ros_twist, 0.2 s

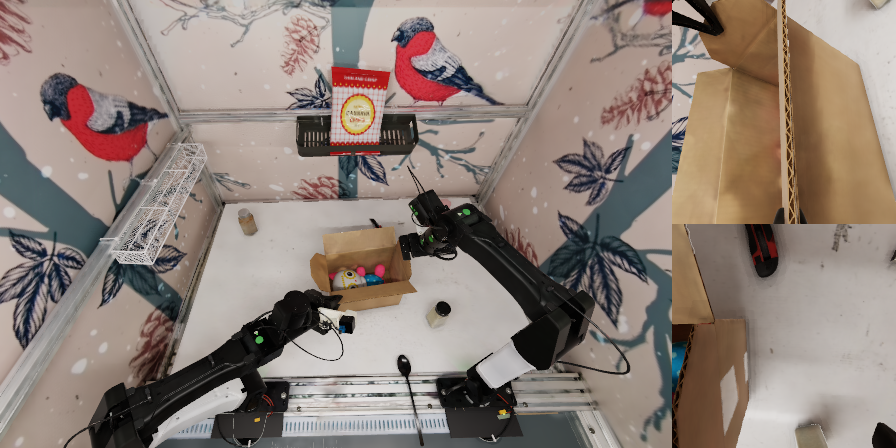R 326 -178 219, 37 -2 -93, 10 -99 6, 92. L 196 65 186, 59 -70 -41, -61 -5 -79, 3. Camera -118 70 874, 64 0 -77, -2 -100 -1

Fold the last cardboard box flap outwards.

right_twist: {linear: {x: 0.025, y: -0.083, z: -0.023}, angular: {x: 0.01, y: 0.02, z: -0.02}}
right_gripper: {position: 0.092}
left_twist: {linear: {x: 0.000, y: 0.000, z: 0.000}, angular: {x: 0.00, y: 0.00, z: 0.00}}
left_gripper: {position: 0.002}
